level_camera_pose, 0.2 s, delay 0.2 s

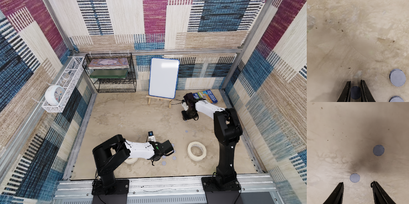R 233 876 555, -4 97 22, 96 -2 27, 42. L -20 894 335, -10 85 52, 98 -1 21, 17. Camera 908, -1 78 63, 100 2 0
R558719389496597522596498527042 L495723334490585552598499521017

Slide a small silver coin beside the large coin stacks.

R557721389494598519596500529042 L494724329489586549597500523017
